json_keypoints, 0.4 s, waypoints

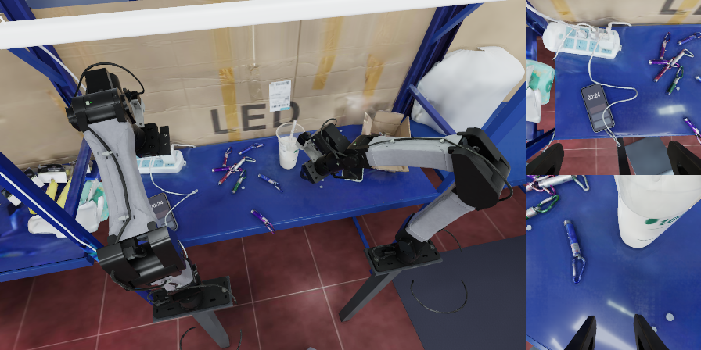R 291 -89 95, 48 30 -82, 46 -89 -6, 35. L 273 346 310, 49 -2 -87, -2 -100 1, 92. Camera -248 159 815, 61 -12 -79, -19 -98 -1
{"right": {"points": [232.9, -125.6, 193.5, 277.8, -65.0, 96.2, 303.3, -113.8, 93.2]}, "left": {"points": [214.4, 348.8, 414.6, 271.3, 290.2, 310.3, 274.0, 402.2, 309.1]}}

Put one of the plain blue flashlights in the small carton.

{"right": {"points": [247.2, -75.6, 173.0, 280.7, -1.2, 80.5, 321.1, -41.3, 80.4]}, "left": {"points": [214.3, 348.7, 414.8, 271.2, 290.1, 310.5, 274.0, 402.1, 309.3]}}
